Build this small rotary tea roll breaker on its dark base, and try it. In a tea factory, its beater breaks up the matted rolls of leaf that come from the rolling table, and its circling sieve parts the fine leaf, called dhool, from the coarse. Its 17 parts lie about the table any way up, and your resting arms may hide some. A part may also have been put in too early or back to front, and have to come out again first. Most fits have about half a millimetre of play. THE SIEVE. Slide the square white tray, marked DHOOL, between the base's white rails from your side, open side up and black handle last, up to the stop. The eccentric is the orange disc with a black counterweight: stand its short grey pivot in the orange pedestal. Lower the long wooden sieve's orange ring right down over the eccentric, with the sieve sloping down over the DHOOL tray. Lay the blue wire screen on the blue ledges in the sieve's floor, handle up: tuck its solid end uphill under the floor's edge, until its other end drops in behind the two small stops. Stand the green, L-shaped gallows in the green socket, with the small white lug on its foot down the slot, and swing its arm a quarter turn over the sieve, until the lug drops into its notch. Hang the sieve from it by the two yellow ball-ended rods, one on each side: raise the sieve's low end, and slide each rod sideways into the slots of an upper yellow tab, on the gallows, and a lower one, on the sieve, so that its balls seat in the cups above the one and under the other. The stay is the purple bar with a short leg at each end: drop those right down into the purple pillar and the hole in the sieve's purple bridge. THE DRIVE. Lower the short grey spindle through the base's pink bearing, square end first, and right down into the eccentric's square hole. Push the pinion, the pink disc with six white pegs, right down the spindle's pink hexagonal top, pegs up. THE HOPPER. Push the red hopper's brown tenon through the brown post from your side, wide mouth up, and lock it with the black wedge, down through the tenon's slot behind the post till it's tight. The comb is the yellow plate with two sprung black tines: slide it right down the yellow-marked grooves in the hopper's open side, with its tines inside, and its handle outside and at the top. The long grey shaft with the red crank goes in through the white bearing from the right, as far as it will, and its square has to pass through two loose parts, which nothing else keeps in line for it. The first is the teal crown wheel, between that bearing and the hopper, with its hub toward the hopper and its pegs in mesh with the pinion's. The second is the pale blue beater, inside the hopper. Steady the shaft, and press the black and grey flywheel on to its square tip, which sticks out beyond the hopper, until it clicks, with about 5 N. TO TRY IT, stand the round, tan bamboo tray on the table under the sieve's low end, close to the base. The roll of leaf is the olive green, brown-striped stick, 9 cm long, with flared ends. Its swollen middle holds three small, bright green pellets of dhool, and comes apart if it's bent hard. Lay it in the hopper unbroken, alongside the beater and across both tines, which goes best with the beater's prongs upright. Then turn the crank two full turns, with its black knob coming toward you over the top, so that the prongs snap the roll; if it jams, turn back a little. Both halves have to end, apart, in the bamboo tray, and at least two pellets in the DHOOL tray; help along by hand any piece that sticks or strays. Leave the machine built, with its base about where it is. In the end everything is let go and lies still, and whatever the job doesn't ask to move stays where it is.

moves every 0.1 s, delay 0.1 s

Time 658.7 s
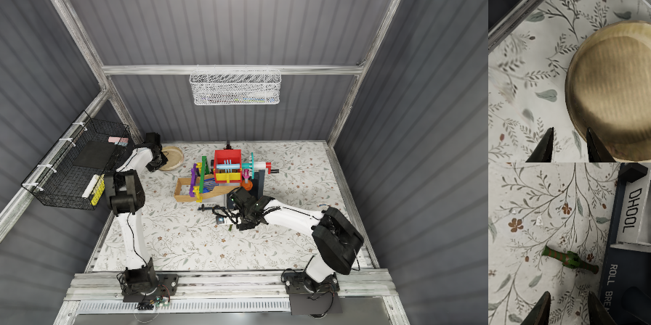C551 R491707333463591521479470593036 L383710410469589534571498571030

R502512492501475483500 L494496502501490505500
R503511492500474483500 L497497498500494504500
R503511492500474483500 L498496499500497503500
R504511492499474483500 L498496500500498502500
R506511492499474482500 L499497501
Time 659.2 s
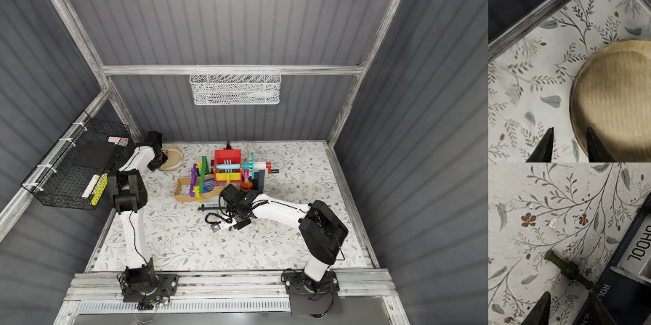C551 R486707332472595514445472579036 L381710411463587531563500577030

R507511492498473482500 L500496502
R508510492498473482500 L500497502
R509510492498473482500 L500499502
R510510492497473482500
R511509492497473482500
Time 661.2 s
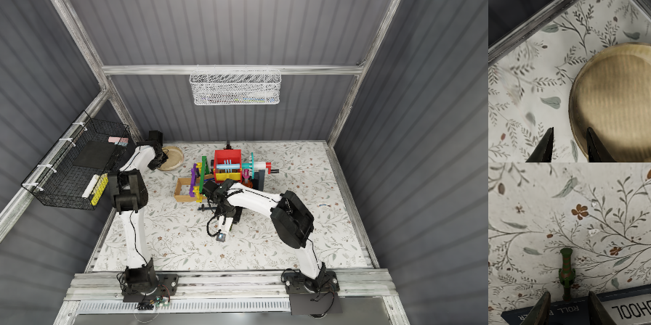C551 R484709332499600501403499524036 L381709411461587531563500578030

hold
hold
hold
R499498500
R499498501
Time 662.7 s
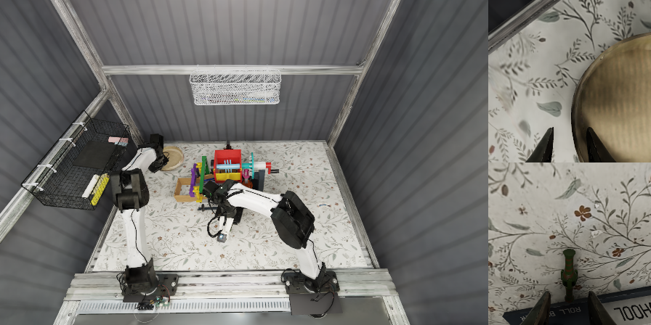C551 R485709332500600501403499524036 L379717412461588528562502578030

L496502508503501501500
L496504507
L495507506
L494508506
L495506506
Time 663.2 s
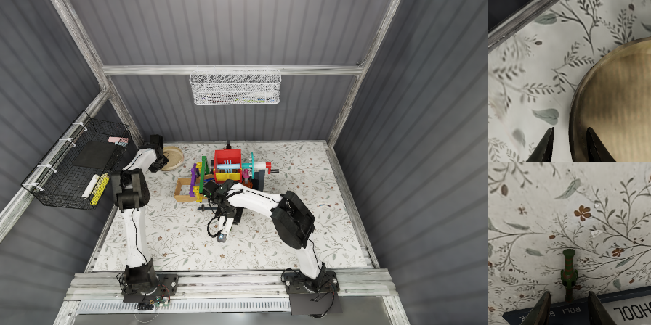C551 R485709332500600501403499524036 L378719413461587529562501579030

L496502505
L498499505
L498497505
L499497504
L499498504
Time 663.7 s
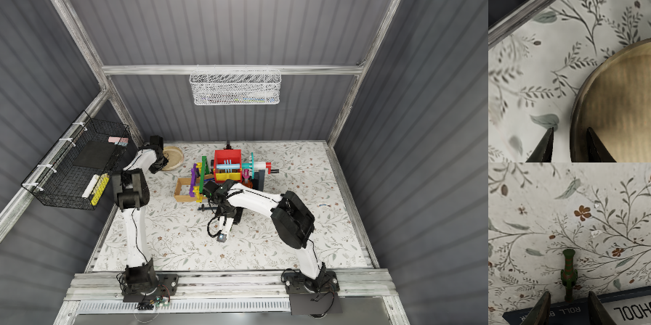C551 R485709332500600501403499524036 L378720414461587530562501578030

L499498503
L499499502
hold
L499499500500500499470
L500499500500500499470
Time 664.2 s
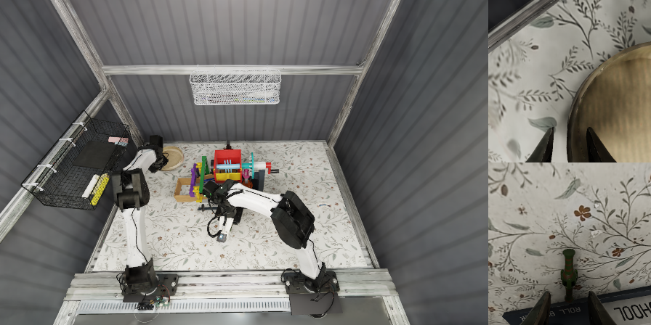C551 R485709332500600501403499524036 L378720414461587531563500578021

L500500500500500499487
L501504495498500500494
L501503496498500500495
L501503496498500500495
L501503497
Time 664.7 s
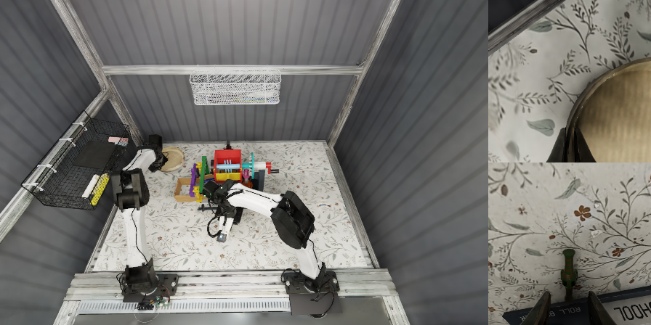C551 R485709332500600501403499524036 L377719415461587532563499578006

L501502498
L500502499
L500502499
L500502499
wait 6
L501497497500501500495
L502492494500502500495
L504492487500506500495
L507491481500509500495
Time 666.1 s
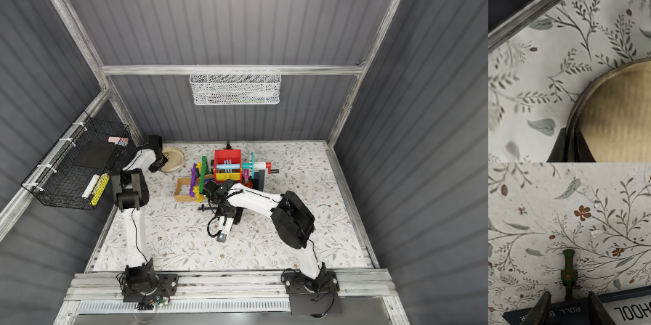C551 R485709332500600501403499524036 L377719415462586533563499578006

L510491474498513500495
L512490474498515500494
L514491474499517500494
L515491474499518500494
L513491481499515500494
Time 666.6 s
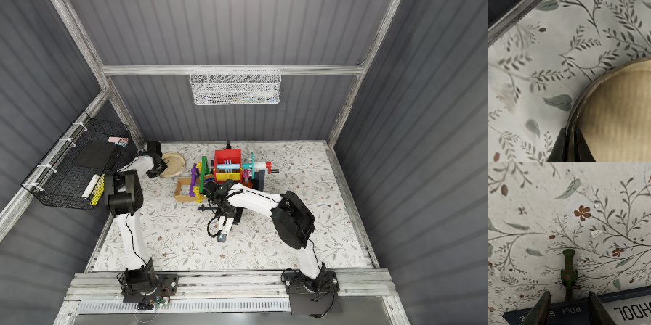C551 R485709332500600501403499524036 L380719405465586536571499570006

L512492484499514499494
L511493486500513499494
L511493483499513500494
L511494484499512500494
L509494489499509499494
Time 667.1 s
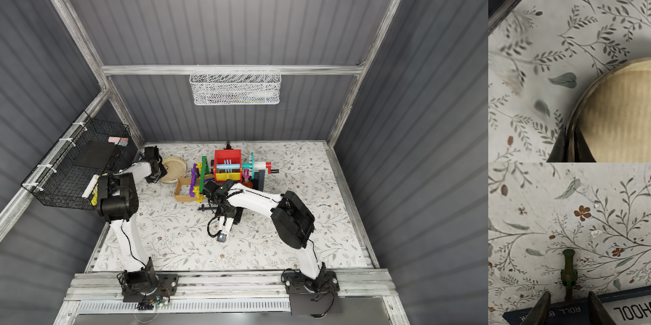C551 R485709332500600501403499524036 L382719400469586541579499561006

L508494490499509499494
L508495489498509499494
L509496487498509499494
L509497485498509499494
L509497486498508499494
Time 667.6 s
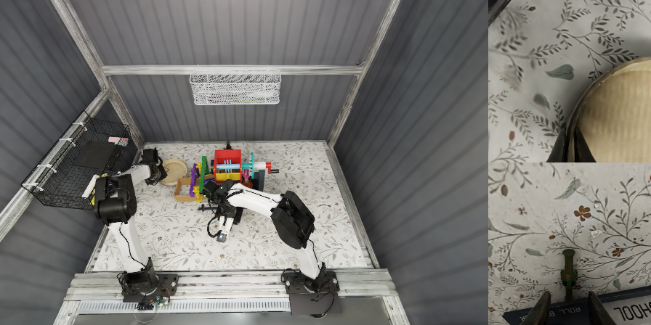C551 R485709332500600501403499524036 L383719397472586544583499555006

L508497488498506499494
L506497491498505499494
L506497492497504499494
L506497492497504499494
L506497491497504499494
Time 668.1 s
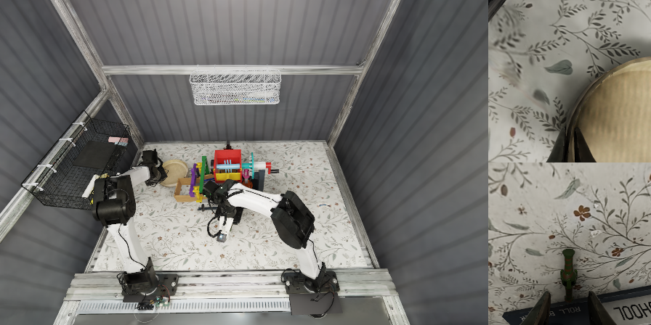C551 R485709332499600501403499524036 L384719397473586544585499553006

L505497492498503499494
L504498493498502499494
L503498496
L502498499
hold
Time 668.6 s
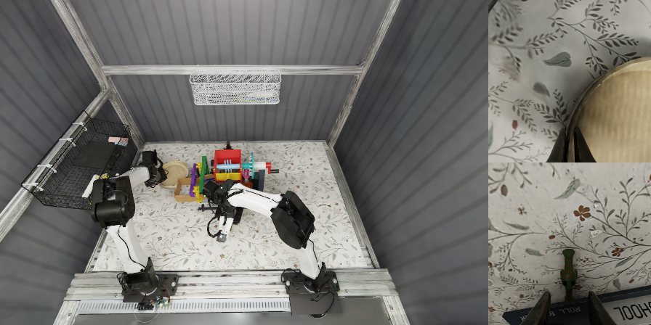C551 R485709332499600501403499524036 L385719395475587543586499550006

hold
hold
hold
hold
hold
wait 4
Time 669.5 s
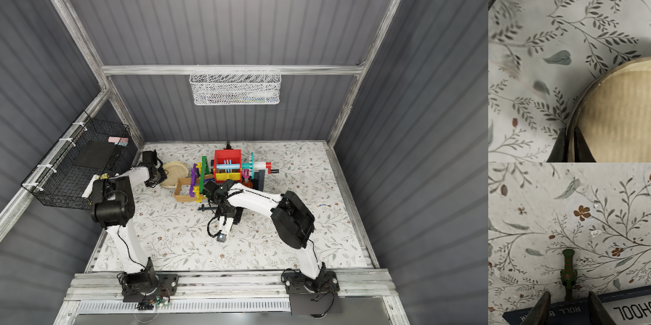C551 R484709332499600501403499524036 L385719394476587543586499551006

L503499495500503501494
L506499490500506501494
L509500484501509501494
L510501483501511500494
L511501485502512501494
L511501488502513501494
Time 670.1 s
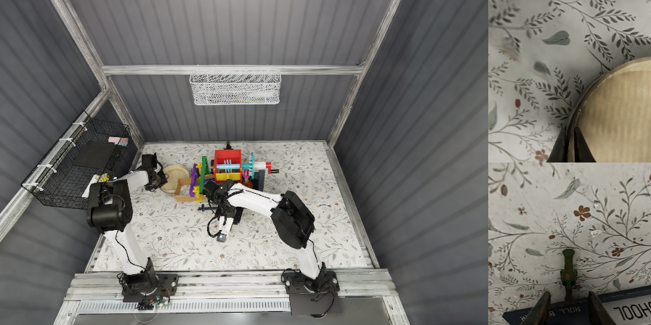C551 R484709332499600501403499524036 L388719387479588543590499544006

L513501485502514501494
L515501482502516501494
L517501479502517501494
L516501481502517501494
L513500487503514501494
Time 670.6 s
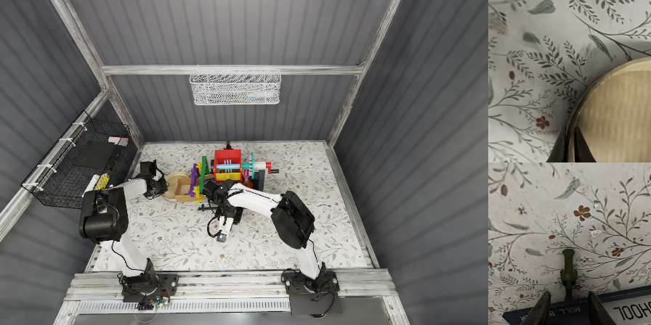C551 R484709332499600501403499524036 L393719379485588545595499532006

L511500491503513501494
L509500493503511501494
L508500494503510501494
L507500496503509501494
L507500497503508501494
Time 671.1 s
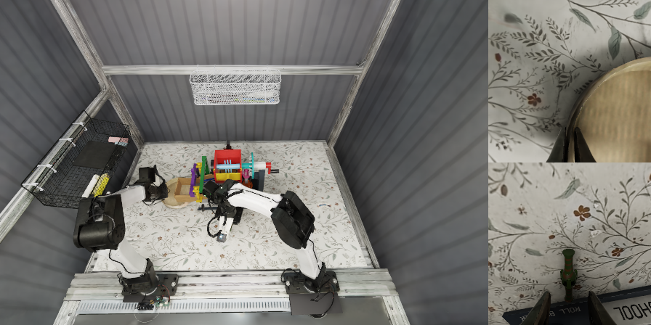C551 R484709332499600501403499524036 L396719373491588547598499521006

L506500498503507501494
L507501497503507501494
L507502497503507501494
L505502499502506501516
L503501502502505500516
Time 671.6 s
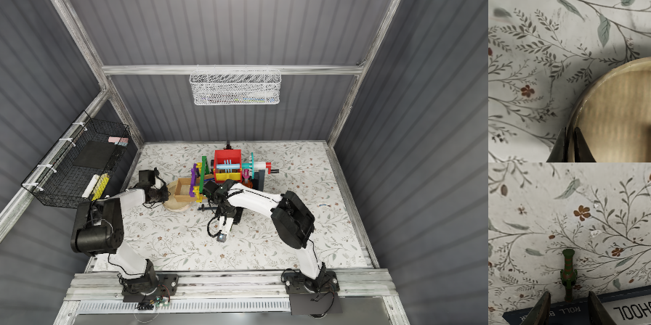C551 R484709332499600501403499524036 L398719370493588547599500515007

L502501503502503500513
L499497509505502500500
L498496511506501501500
L498496511506501501500
L498495511506500501500
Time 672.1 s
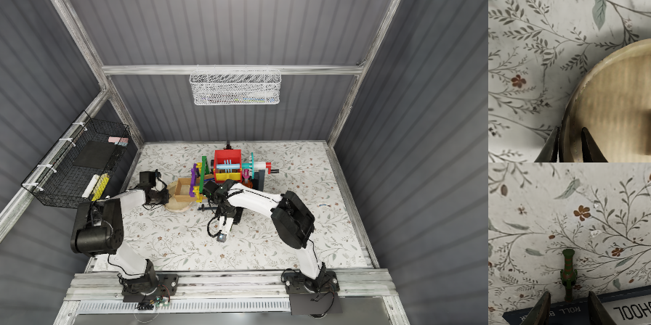C551 R484709332499600501403499524036 L399721367495589544599500511020

L498495511506500501500
L498496509505500500500
L498498506
L499499503
hold
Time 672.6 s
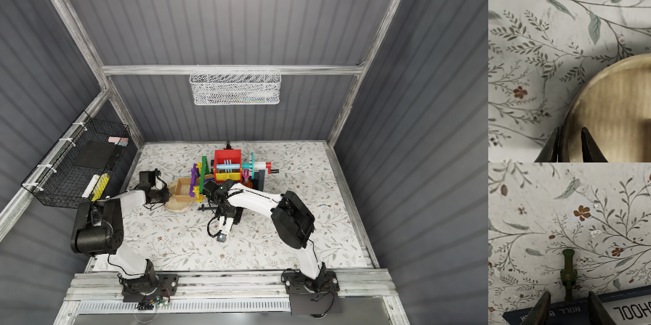C551 R484709332499600501403499524036 L399719370495587549599499510020

hold
L499502498
L500502498
L500501498
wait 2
R500510500 L497497497
R500520499499499499500 L495494494
R500530499 L496486490
R502536497 L498479487
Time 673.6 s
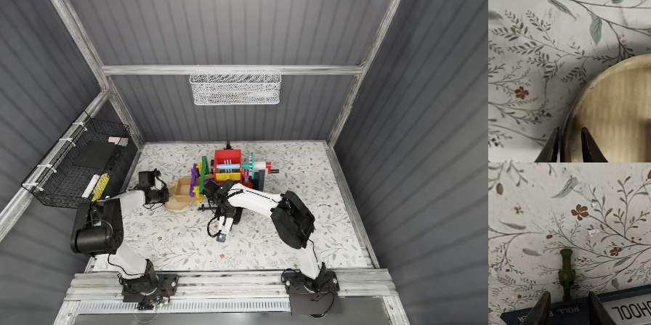C551 R484710332498600502403498524036 L398720369495587549599499511020

R502538497497499498500 L500475487
R502533498497499498500 L500481490
R502526498497499498500 L500487490
R502521497498499498500 L500490490
R503518497498499497500 L500488490
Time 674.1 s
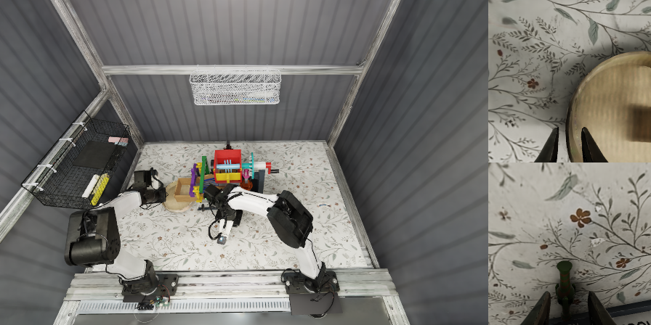C551 R483715332497600502403497524036 L398714367495587549599499511020

R505518496497499496500 L500485492
R506518496497499496500 L500485493
R505516496497499497500 L500487493
R504511497498499498500 L500487493
R501504499 L499488495
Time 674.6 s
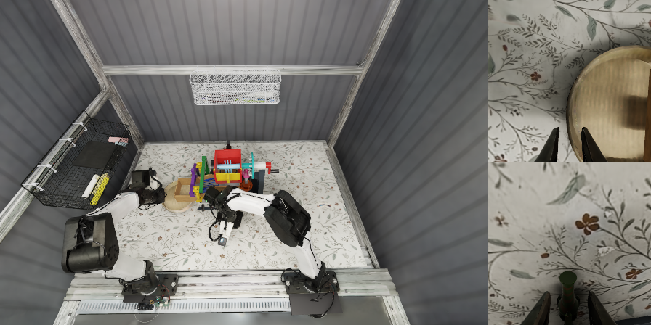C551 R484719331500600499403500524036 L399711364496587549599499511020

L499490497
L499492499
L499493500
L499492501
L499492501
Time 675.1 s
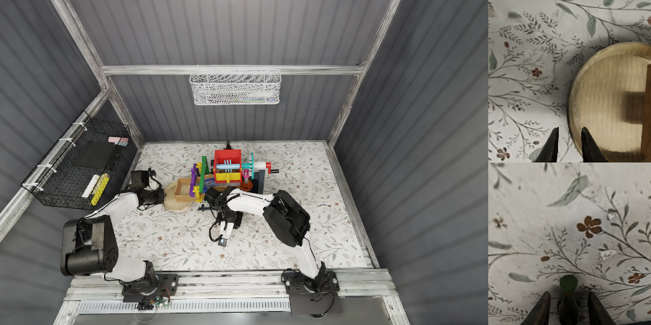C551 R484720331500600499403500523036 L399710363496588548599499511020

L499493502
L499495503
L500497503
L500498503
hold
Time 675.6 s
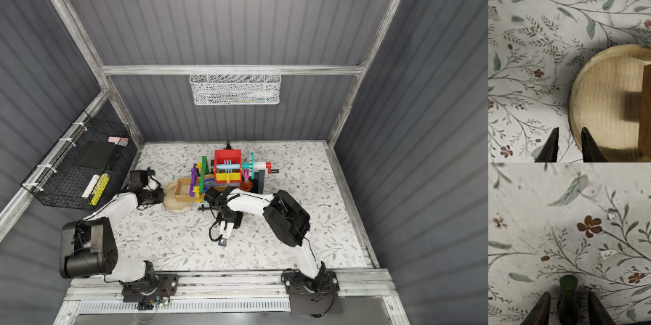C551 R484720331500600499403500523036 L398708363495587549599499511020

hold
R500499500500500500495
R500499500500500500495
R500499500500500500495
R500499500500500500495
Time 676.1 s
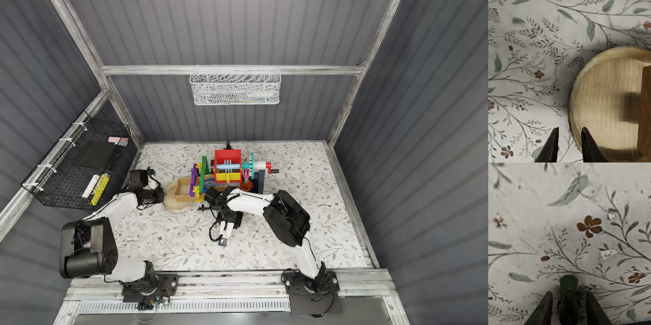C551 R484720331500600499403500523032 L398708363495587549599499511020

R500499500500500500495
R500499500500500500495
R500499500500500500495
R500500500500500500495
R500500500500500500495
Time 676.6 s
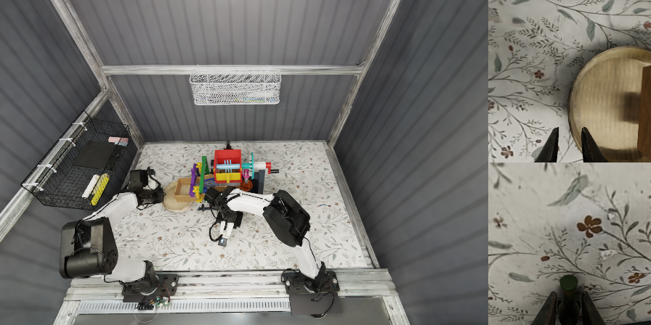C551 R484720331500600499403500523022 L398708363495587549599499511020

R500499500500500500495
R500500500500500500495
R500500500500500500495
R500500500500500500495
R500500500500500500495
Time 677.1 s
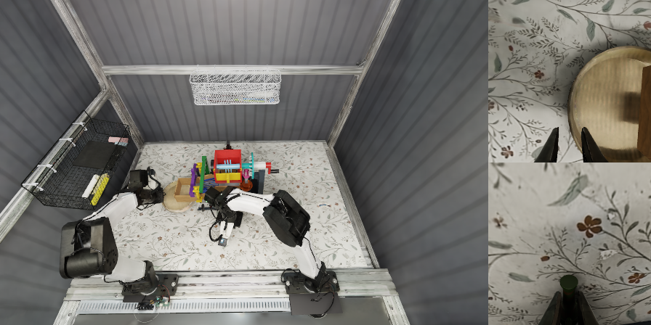C551 R484720331500600499403500523014 L398708363495587549599499511020

R500500500500500500495
R500500500500500500495
R500499500500500500495
R500500500500500500495
R500500500500500500508
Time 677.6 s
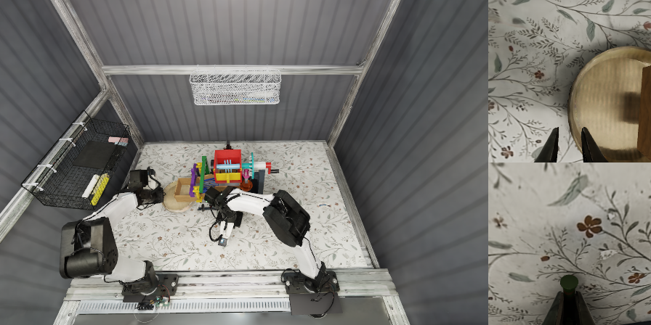C551 R484720331500600499403500523011 L398708363495587549599499511020

hold
hold
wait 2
R500488500 L505488498502503501500
R501476500 L511476497505507501500
R499463499502502502500 L519456495509512502500
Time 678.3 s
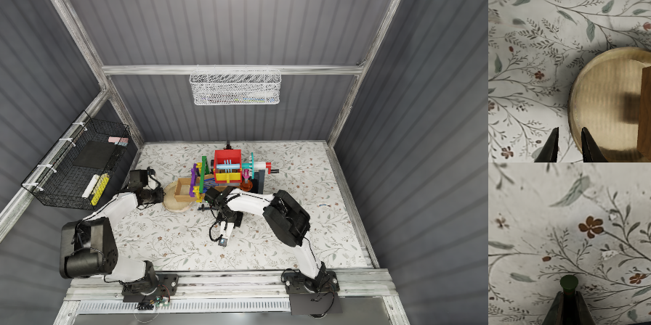C551 R485719331501600498403501523011 L398707363495587550599499510020

R497452500505505504500 L527440494513517503500
R496446498510510508500 L531432492514520503500
R496443498514516511500 L532434490513521503500
R494442499516519513500 L532439487511521503500
R495445499517521513500 L533442486511522504500
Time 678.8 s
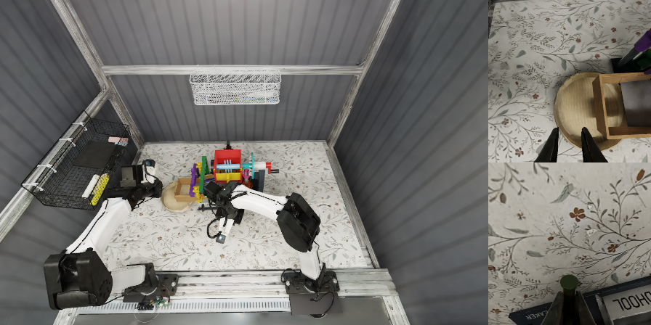C551 R484702330492599507406491532011 L408680364505574568599503490020

R495447504517523512500 L533442485511522504500
R495446508517524512500 L533441485511522504500
R494443512517524513500 L533440485512522504500
R492437516518524515500 L533440485512522504500
R491432520519524516500 L533441484512522504500
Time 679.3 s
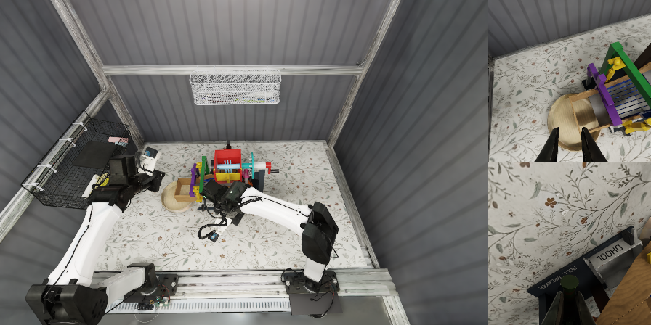C551 R483685330486596526418474551011 L420655362520561577594511467020

R492432521520523516500 L533440484512522504500
R493434524520523516500 L533441484513522504500
R495436525519523516500 L533442484513522504500
R496437528519524517500 L534444485512522505500
R495438530520524517500 L534446487511522505500
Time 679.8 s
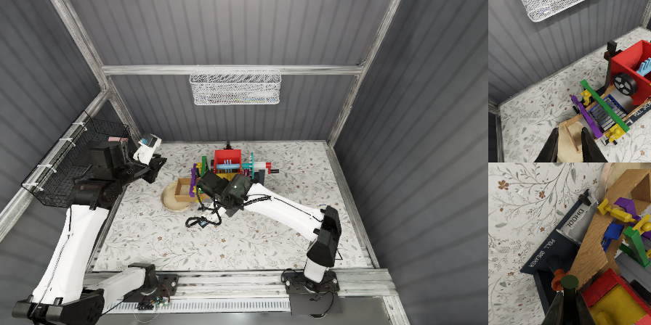C551 R481665338481586548437452561011 L431628358538545581582524449020

R495448528518522515500 L531454489509520505500
R494458526516520513500 L527462489508518505500
R494467525515518512500 L524468488507517504500
R493468528516519513500 L517483490503512503500
R492465532518521515500 L511495492501508502500
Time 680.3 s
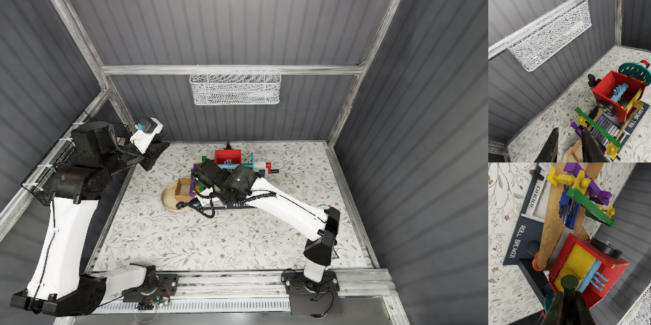C551 R481653345483576563455438564011 L439609357551535579571534439020

R490462536520522518500 L507505493498505502500
R490463538521523519500 L505507495498504502500
R492468537521523519500 L504506496498503501500
R492470536521523520500 L504504496499503501500
R494475534521523519500 L504503497
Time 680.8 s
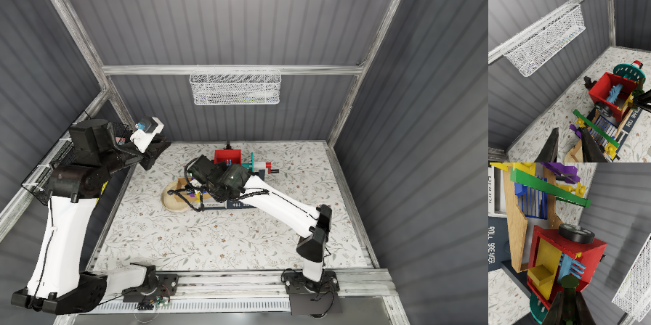C551 R478647355491562578476423559011 L441609356554536576568535436020

R495479532520521519500 L503502498
R496482524517517516500 L501502499
R497489518513512513500
R497492514510509510500
R498495511509507509500
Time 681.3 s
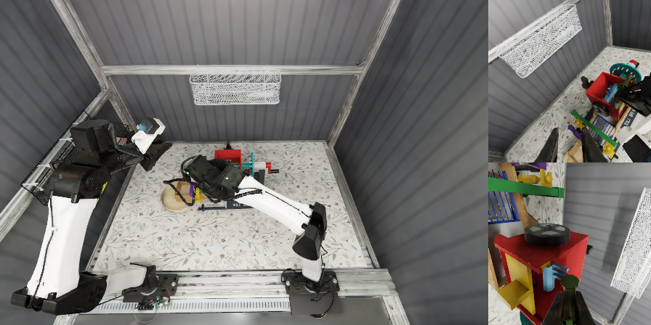C551 R477647361497553585490415552011 L442609355555536575566536434020

R498494510508507509500
R498494509508506509500
R498490509508506509500
R499489509508506509500
R500485508508506509500
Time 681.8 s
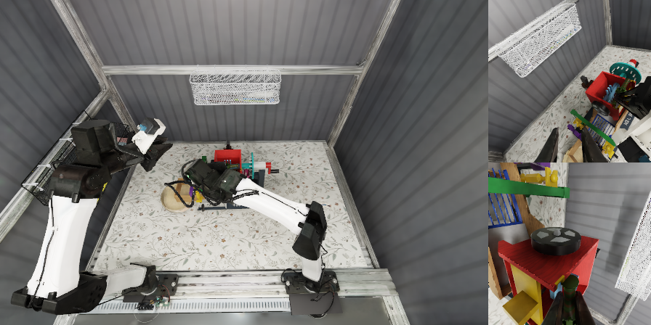C551 R477651363498552585491415552011 L442609355555537575566535434020

R500484508508506509500
R500483507508505509500
R500483507508505508500
R500483506508505508500
R500481506508505508500
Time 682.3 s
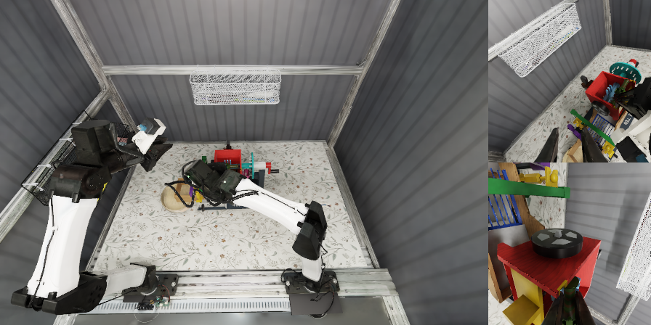C551 R477652363498552586492415551011 L442610355555537575566535434020

R500483505507504508500
R500486503505503506500
R501490501503502505500
R501491499502501503500
R501493499
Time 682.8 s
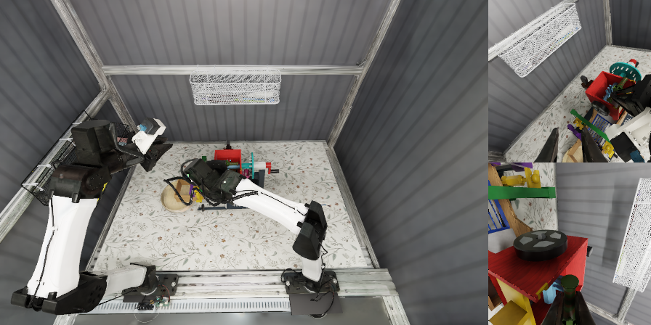C551 R477649365499546589500411546011 L442609355555537575566535434020

R501496499
hold
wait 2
R500503500497498499500
R500505500495497499500
R499506500494496498500
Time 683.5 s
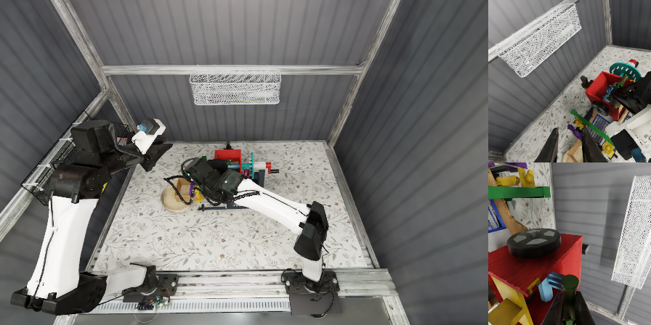C551 R477648365499546589501411546011 L442609355555537575566535434020

R499507500492495498500
R498505499494495498500
R497506499495496498500
R497507498496496498500
R497506499497497498500
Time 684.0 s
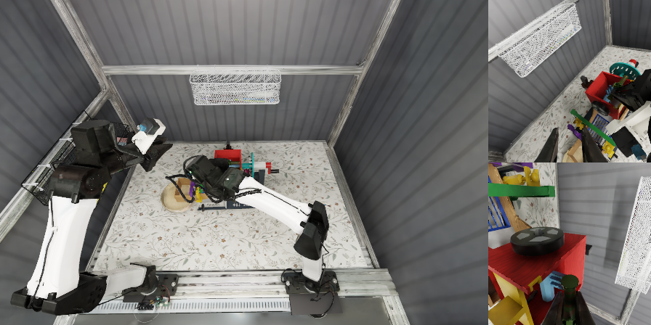C551 R478648365497549587500413549011 L442609355555537575566535434020

R497505499497497498500
R497505499497497498500
R498504499497498498500
R498502500
R498502501
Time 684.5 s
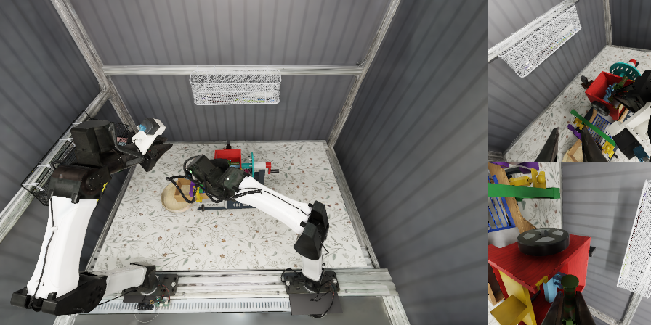C551 R478648365496551586498414551011 L442609355555537575566535434020

R498504501
R498506501
R498506501
R498505501
R499503501
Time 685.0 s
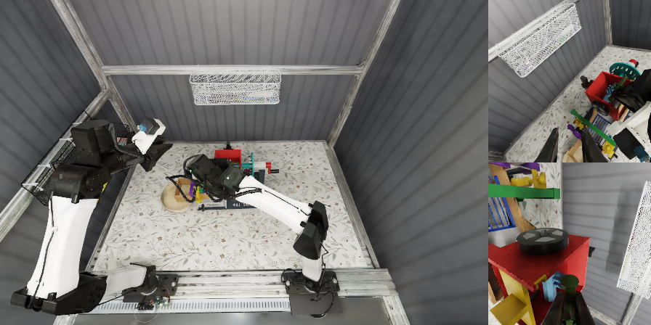C551 R477649365496552585497415552011 L442609355555537575566535434020

hold
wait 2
R500501500499500501500
R500503501497500501500
R500505501496500501500
R500507501494500501500
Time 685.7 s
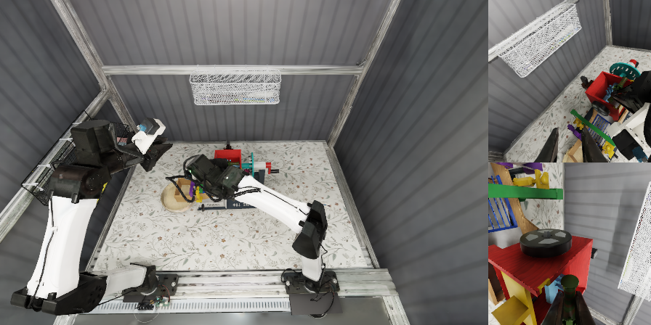C551 R477650365496553584497415553011 L442609355555537575566536434020

R500509500493500500500
R500510500493500500500
R500510499493500501500
R501511499492501501500
R501510499492501501500
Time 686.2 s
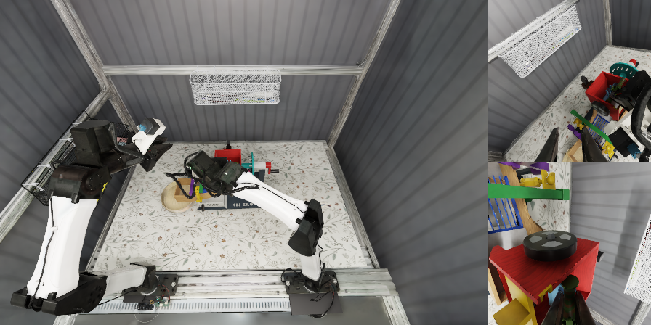C551 R477652366496559580496419559011 L442609355555537575566536434020

R500509499492501501500
R501509498494500501500
R501507497496500500500
R501506497
R501505497
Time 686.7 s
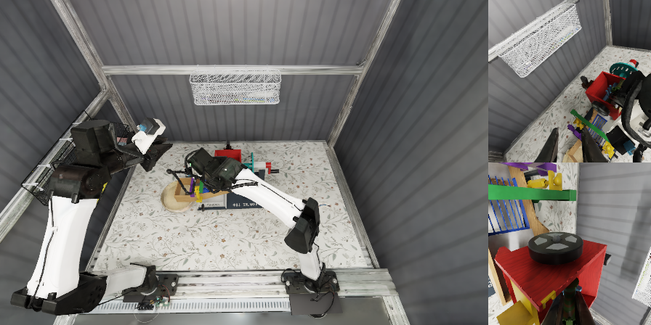C551 R477653366495563577497423563011 L442609355555537575566536434020

R501504498
R501504498
R501503499
R501503499
R501503499
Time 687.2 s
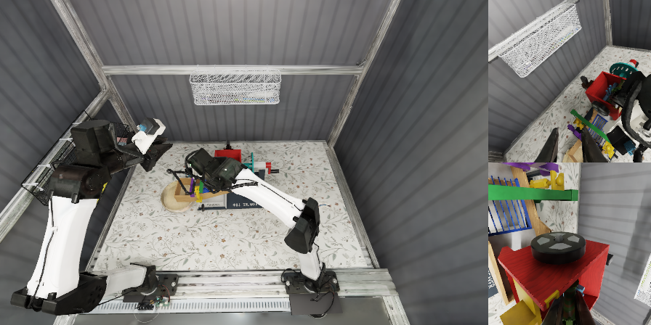C551 R477654366495564577498423564011 L442609355555537575566536434020

R501503499
hold
hold
R500498500
R500497500
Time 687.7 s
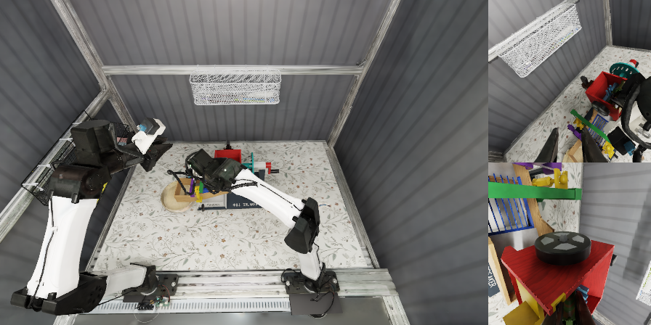C551 R477655366496565576497424565011 L442609355555537575566536434020

R500498500
R500498500
R500498500
R500500501498500501500
R501503502497501501500
R500505502495500500500
R499506504495501500500
R498508504494500500500
R498512503493500500500
R498510502495500500500
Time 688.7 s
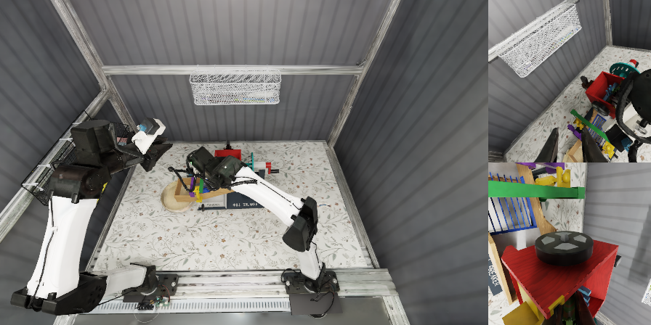C551 R478656366496568573498427568011 L442609355555537575566536434020

R498506501497500500500
R497503501498500500514
R497502501499500500507
R497502502
R497504501
